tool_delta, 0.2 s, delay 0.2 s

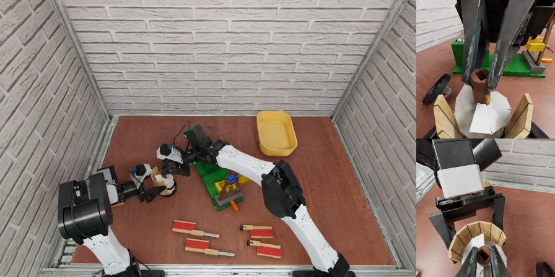R -159 764 474, -87 45 -18, -20 0 98, 18. L -184 813 459, 84 24 48, 50 1 -87, 71. Camera 901, 0 77 63, 100 0 0

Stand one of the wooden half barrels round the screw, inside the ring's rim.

R499500499500499501482 L501498507500500501459
